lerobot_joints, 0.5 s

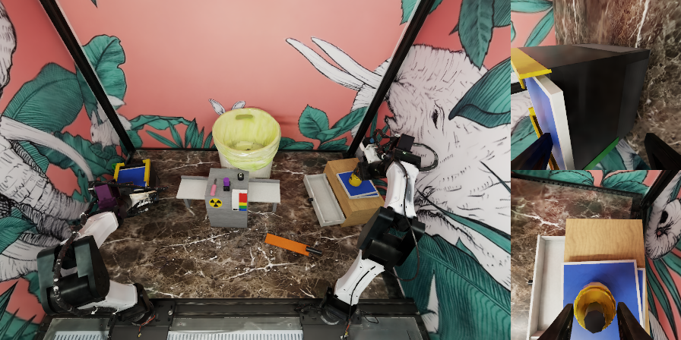R joints -27 107 104 -59 -21 -33, 433 -463 226, 57 11 -82, 18 -98 0, 42. L joints 20 83 44 -1 4 95, 384 425 118, 74 17 -65, -64 -14 -76, 87. Camera -122 -35 904, 63 -3 -77, -1 -100 3
{"right_j1.pos": -27.2, "right_j2.pos": 107.1, "right_j3.pos": 104.5, "right_j4.pos": -58.8, "right_j5.pos": -21.0, "right_j6.pos": -32.8, "right_grip.pos": 44, "left_j1.pos": 20.1, "left_j2.pos": 83.5, "left_j3.pos": 44.3, "left_j4.pos": -1.4, "left_j5.pos": 4.3, "left_j6.pos": 95.1, "left_grip.pos": 92}

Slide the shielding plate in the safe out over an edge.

{"right_j1.pos": -27.2, "right_j2.pos": 107.3, "right_j3.pos": 104.4, "right_j4.pos": -59.0, "right_j5.pos": -21.1, "right_j6.pos": -32.9, "right_grip.pos": 44, "left_j1.pos": 21.8, "left_j2.pos": 75.7, "left_j3.pos": 38.5, "left_j4.pos": -8.0, "left_j5.pos": 5.8, "left_j6.pos": 96.6, "left_grip.pos": 91}
